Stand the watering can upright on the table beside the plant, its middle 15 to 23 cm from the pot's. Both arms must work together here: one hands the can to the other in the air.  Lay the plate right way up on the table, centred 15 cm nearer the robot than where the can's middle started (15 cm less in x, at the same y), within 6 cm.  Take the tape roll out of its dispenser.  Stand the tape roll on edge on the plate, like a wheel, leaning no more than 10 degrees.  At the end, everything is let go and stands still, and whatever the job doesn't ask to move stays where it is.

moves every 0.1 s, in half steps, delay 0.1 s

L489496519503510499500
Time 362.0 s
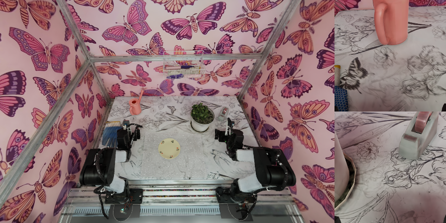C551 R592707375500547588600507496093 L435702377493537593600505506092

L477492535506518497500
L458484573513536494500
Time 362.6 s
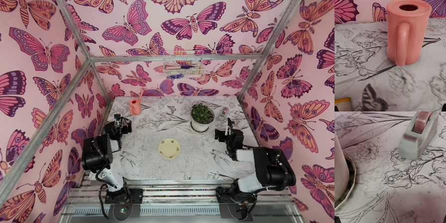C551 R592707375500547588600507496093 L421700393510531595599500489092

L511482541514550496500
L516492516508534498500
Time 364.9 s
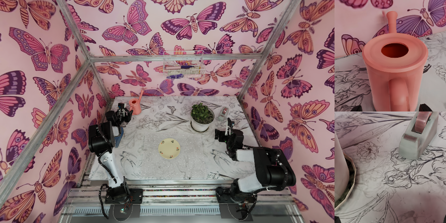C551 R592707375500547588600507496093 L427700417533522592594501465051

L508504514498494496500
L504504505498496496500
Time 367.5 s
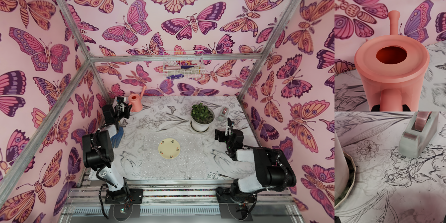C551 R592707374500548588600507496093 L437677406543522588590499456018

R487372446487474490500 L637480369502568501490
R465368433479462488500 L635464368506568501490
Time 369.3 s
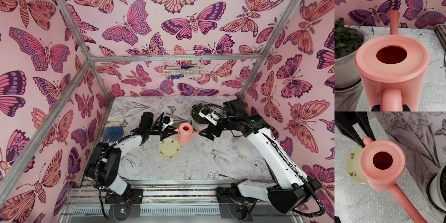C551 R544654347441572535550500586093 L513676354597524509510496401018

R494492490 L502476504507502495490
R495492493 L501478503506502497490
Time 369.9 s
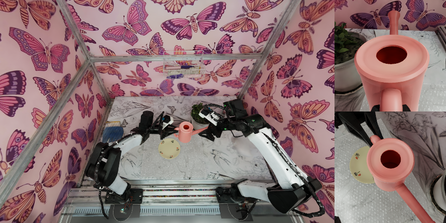C551 R543653346439572533548502588093 L513674355597522509510498401018

L500494496
L500496496
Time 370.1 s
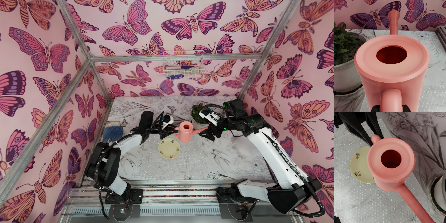C551 R543653346438572532548502588093 L513673355597522509510498400018

L499496497
L499496497
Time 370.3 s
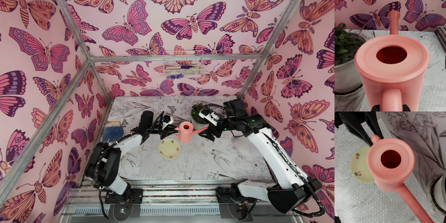C551 R543653346438572532548502588093 L513673355597522509509498400018

L499496497
hold
hold
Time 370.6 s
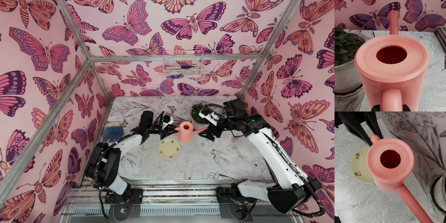C551 R543653346438572532548502588093 L513673355597522509509498400018

hold
hold
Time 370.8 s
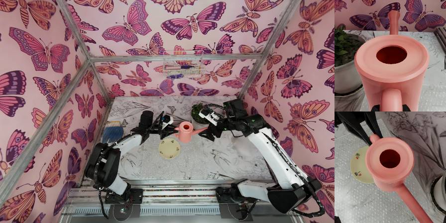C551 R543653346438572532548502588093 L513673354597522509509499400018

hold
R484512507500504500500
R471524513498506499500
R452544523497510501500
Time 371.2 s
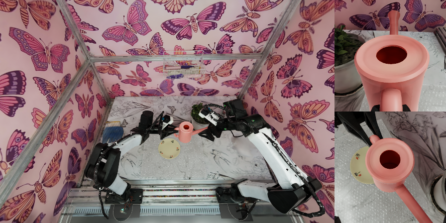C551 R542653346438572533548501588093 L513673354597522509509498400018

R443564534496514500500
R447570543496516500500
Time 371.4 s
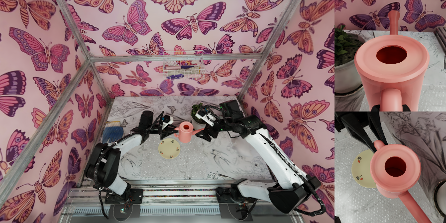C551 R538655346438571532547502588093 L513673354597522509509498400018

R453564549496516500500
R460556548500514500500
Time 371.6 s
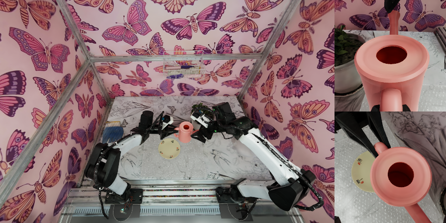C551 R534661347439572532549503587093 L513673354597522509509499400018

R460554544502512501500
R461556540500508500500
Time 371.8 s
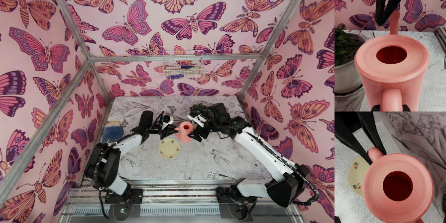C551 R530664350439572533550503586093 L513673354597522509509499400018

R461558540500508500500
R464554537501508498500
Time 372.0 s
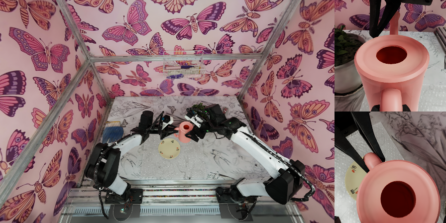C551 R527667352439572533551504586093 L513673354597522509509499400018

R470550531501506498500
R481536524501506498500
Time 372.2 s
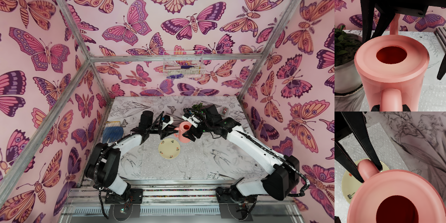C551 R525671354439572533551503586093 L513673354597522509509499400018

R490526517500506500500
R496522511
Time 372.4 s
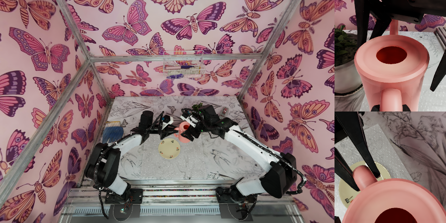C551 R523672355439572534552503586093 L513673354597522509509499400018

R498524508
R499526506
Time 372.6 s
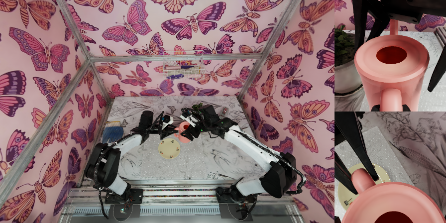C551 R523671356439571535552503585093 L513673354597522509509499400018

R500526504498504496500
R500522504
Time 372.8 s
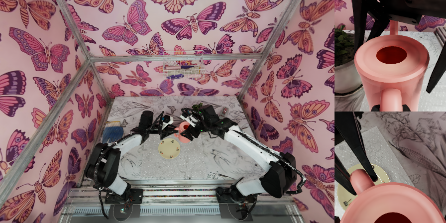C551 R523672356439571535552503585093 L513673354597522509509499400018

R500514504
R501506503
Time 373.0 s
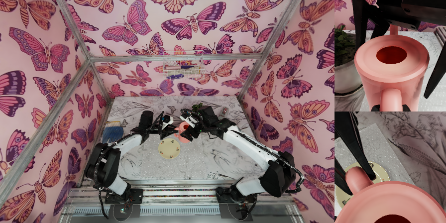C551 R523674356440572535553503585093 L513673354597522509509499400018

hold
hold
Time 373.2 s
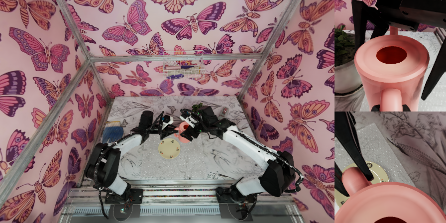C551 R523675357441572535554503584093 L513673354597522509509499400018

hold
hold
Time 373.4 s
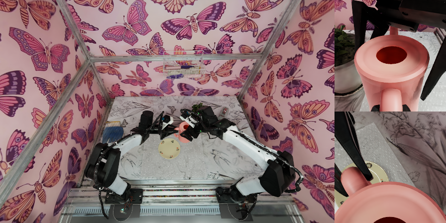C551 R523675357441572536554503584093 L513673354597522509509499400018

R498498499500500500468
R498500499500500500468
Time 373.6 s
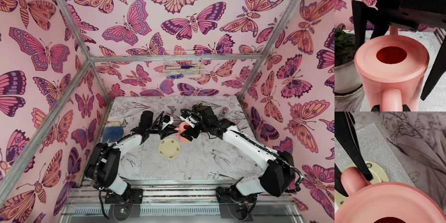C551 R523675356440572535553503584085 L513673354597522509509499400018

R502500501500500500484
R502498501500500500484
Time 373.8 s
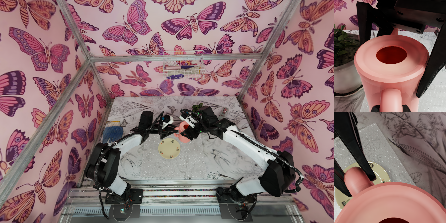C551 R522675356440572535553503585077 L513673354597522509509499400018

R503500502500500500484
L500502500500500500521
L500502500500500500521
L500502500500500500518
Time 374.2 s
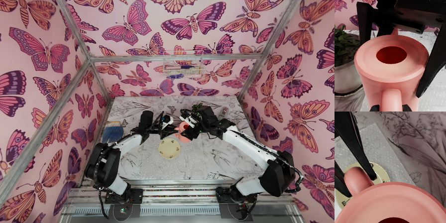C551 R522675356440572535553503585077 L513673354597522509509499400028

hold
hold
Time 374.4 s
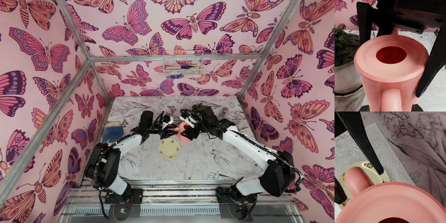C551 R522675356440572535553503585077 L513673354597522509509499400037

hold
L476496498
L452492495
R519500499 L422500487484494500489
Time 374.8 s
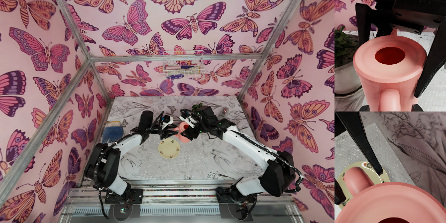C551 R522675356440572535553503585077 L513672354597521508509500400037

R541500501 L396514483467488501489
R584506503 L407546473442484503494
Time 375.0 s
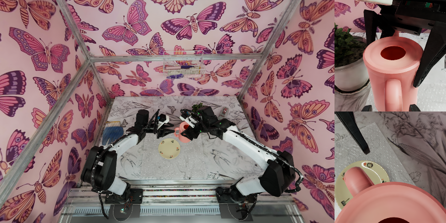C551 R524675357441572535554503584077 L506669355597520511511500401030

R616506500503496499490 L427568467425480502500
R631508493506490501490 L445582463414480501500
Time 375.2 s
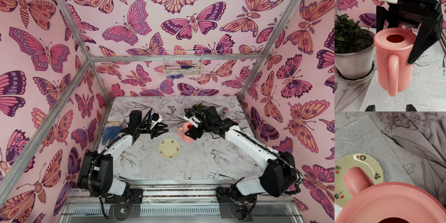C551 R532678358442574535556504583077 L498670354597522514517490402027

R631512486508484502490 L447582464409476500500
R627520481505480503490 L444574472409472500500
